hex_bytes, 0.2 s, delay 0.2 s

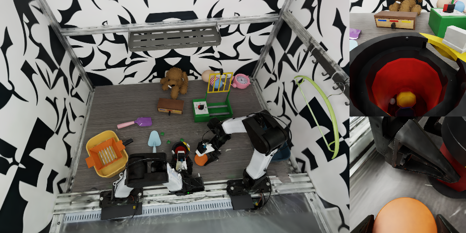R 122 911 346, -61 66 -43, -57 1 82, 69. L 15 903 352, -2 26 96, 100 0 2, 62. Camera 940, -2 83 56, 100 2 0

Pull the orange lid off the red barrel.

7FC80480080780480B005800800800800800800C23
